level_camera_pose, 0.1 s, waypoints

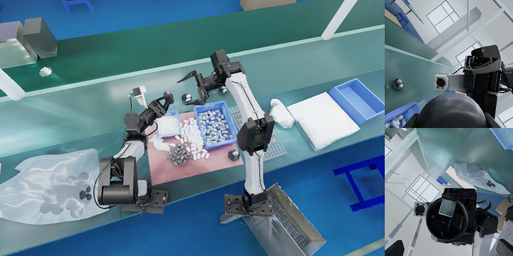R -17 661 527, -92 36 -14, 36 65 -67, 91. L -83 675 512, 67 -16 72, 32 -81 -48, 59. Camera 940, 2 88 48, 100 -2 0
R496665382408536486536565433091 L479669378567484572532419452059

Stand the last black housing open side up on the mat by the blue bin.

R488665379408537487536567435091 L479669378567484572532419452048
